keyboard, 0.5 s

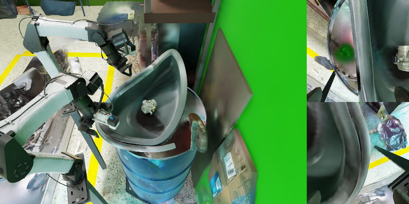R -200 630 399, 28 96 -4, -42 8 -90, 92. L -149 626 732, 33 94 13, 66 -13 -74, 92. Camera 858, 0 77 64, 100 0 0

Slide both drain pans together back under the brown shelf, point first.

R> a7 f19 w5 i1 e5 j1 L> d6 f14 s2 k1 q2 j1
